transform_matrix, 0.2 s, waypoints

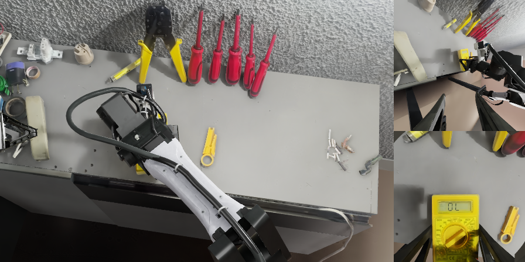R 371 99 39, 35 7 -93, 27 -96 3, 73. L 292 304 193, 37 -65 -67, 6 -70 71, 50. Camera 76 -56 1023, 32 6 -94, 19 -98 0
right matrix: 0.898 0.268 0.350 0.371 0.260 -0.963 0.071 0.099 0.356 0.027 -0.934 0.039; gripper: 0.073
left matrix: 0.926 0.061 0.373 0.292 0.306 -0.700 -0.645 0.304 0.222 0.711 -0.667 0.193; gripper: 0.050

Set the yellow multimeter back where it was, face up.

right matrix: 0.885 0.258 0.388 0.378 0.241 -0.966 0.095 0.103 0.400 0.010 -0.917 0.062; gripper: 0.032
left matrix: 0.926 0.060 0.373 0.292 0.306 -0.700 -0.645 0.304 0.222 0.711 -0.667 0.193
